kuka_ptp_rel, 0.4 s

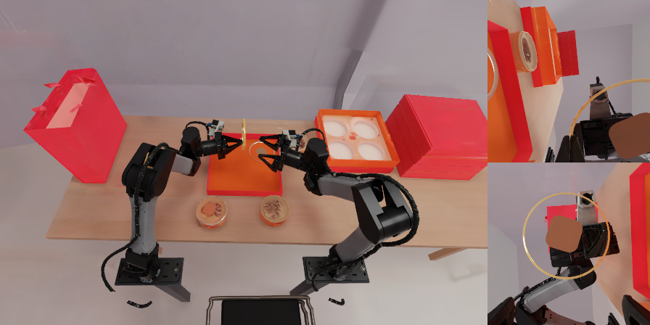R joints 19 91 39 49 -46 88, 352 -62 214, 42 90 -4, -3 -3 -100, 92. L joints -19 122 61 61 58 -84, 423 15 156, 23 -97 0, -11 -2 99, 3. Camera -177 27 909, 56 -3 -83, -1 -100 3

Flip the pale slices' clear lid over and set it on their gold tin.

R: PTP_REL {A1 2.61, A2 1.00, A3 1.16, A4 -0.41, A5 2.53, A6 -0.04}
R: GRIP(93.2)
L: PTP_REL {A1 0.20, A2 -0.03, A3 -0.12, A4 0.11, A5 -0.17, A6 0.24}
L: GRIP(0.0)
